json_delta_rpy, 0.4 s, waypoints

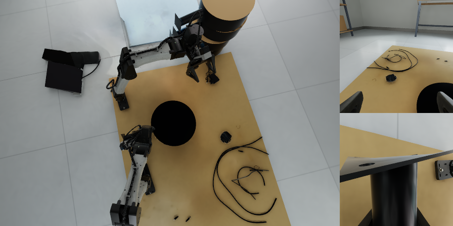R 39 0 102, -46 44 -77, 9 89 45, 40. L 521 143 344, 16 -99 -4, -99 -16 2, 93. Camera 266 -46 894, 5 13 -99, 94 -34 0

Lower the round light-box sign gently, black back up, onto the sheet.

{"right": {"position": {"x": -1.0, "y": -8.5, "z": -40.7}, "rotation": {"roll": -0.7, "pitch": -6.6, "yaw": -1.5}, "grip": 0.00}, "left": {"position": {"x": 0.0, "y": 0.0, "z": 0.1}, "grip": 1.00}}
